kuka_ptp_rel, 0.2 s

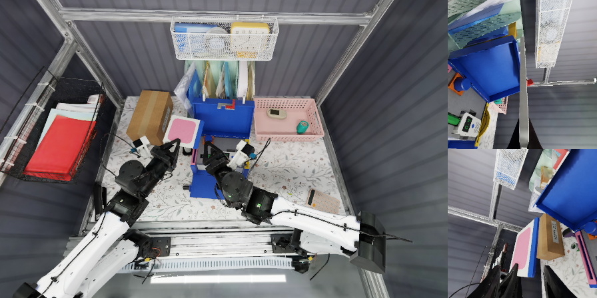R joints 65 79 57 16 43 73, 278 27 323, 92 38 -7, 7 -33 -94, 46. L joints -26 52 36 11 4 -83, 315 143 295, 87 -48 -7, 1 -11 99, 5. Camera 1 1 850, 46 -2 -89, -3 -100 1

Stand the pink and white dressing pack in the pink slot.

R: PTP_REL {A1 -0.30, A2 -0.30, A3 -0.43, A4 -0.08, A5 -0.63, A6 -0.02}
R: GRIP(45.0)
L: PTP_REL {A1 -2.67, A2 -0.05, A3 -0.89, A4 2.52, A5 -3.01, A6 -4.40}
L: GRIP(0.0)
